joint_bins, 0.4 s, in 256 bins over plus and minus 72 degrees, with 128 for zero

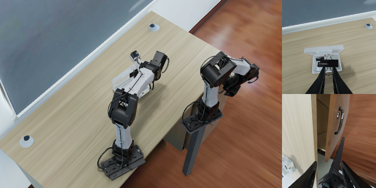R joints -87 82 42 -59 -22 -25, 75 -400 42, 37 17 -91, -82 -41 -41, 60. L joints -57 93 77 -50 -40 -55, 294 -17 189, 71 9 -70, 12 -99 -1, 19. Camera -615 488 1553, 48 -28 -83, -50 -86 0

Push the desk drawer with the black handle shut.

111 152 131 137 125 119 160 127 136 116 146 128 126 0
